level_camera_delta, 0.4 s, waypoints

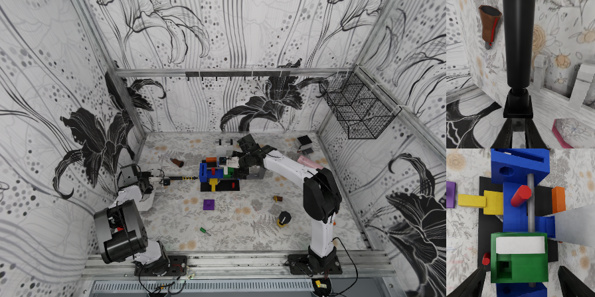R 42 767 516, -50 83 26, 0 -30 95, 82. L -360 808 482, 0 74 67, 1 67 -74, 12. Camera 895, 0 77 64, 100 1 0

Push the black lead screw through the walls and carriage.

R492505497498497501501 L497482506507498502488
